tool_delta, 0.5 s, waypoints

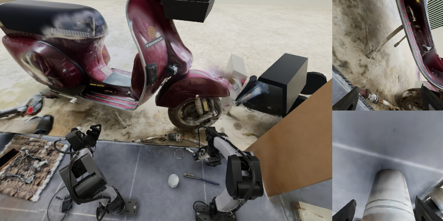R 285 832 357, 16 99 0, -16 3 99, 80. L -427 730 492, 2 39 92, 45 -82 34, 85. Camera 1146, 0 74 68, 100 -1 0

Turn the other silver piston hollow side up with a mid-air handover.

R501503506501500500436 L499507497498500501501
